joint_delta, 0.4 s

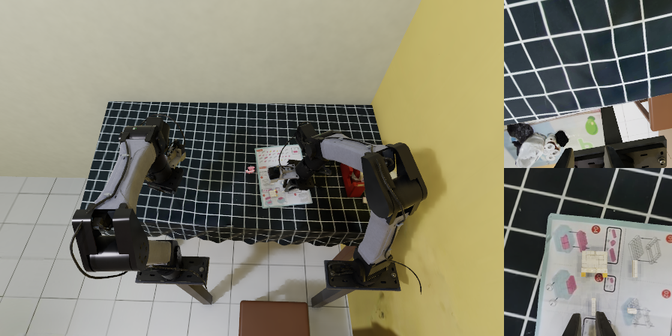R joints 25 105 66 -46 -26 -79, 268 -66 41, -13 44 -89, 97 25 -2, 13. L joints 3 74 63 -78 1 18, 201 293 137, -1 0 -100, -25 -97 0, 25. Camera -174 30 879, 52 2 -85, 3 -100 -1

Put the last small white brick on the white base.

R501518486536501501501 L500500500500500500501
